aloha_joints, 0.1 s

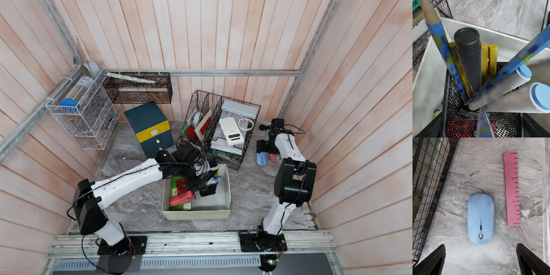R joints -12 106 85 -49 -1 -5, 420 -392 105, 34 -5 -94, -11 -99 1, 84. L joints -52 95 84 -50 14 18, 218 -45 178, 9 -52 -85, -97 -25 6, 76. Camera -120 -55 886, 63 -1 -77, -2 -100 0
[-0.911, 1.660, 1.466, -0.867, 0.253, 0.313, 0.78, -0.210, 1.851, 1.492, -0.851, -0.020, -0.095, 0.87]

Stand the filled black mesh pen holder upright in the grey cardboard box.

[-0.934, 1.655, 1.412, -0.694, 0.199, 0.237, 0.35, -0.210, 1.851, 1.492, -0.851, -0.020, -0.095, 0.88]
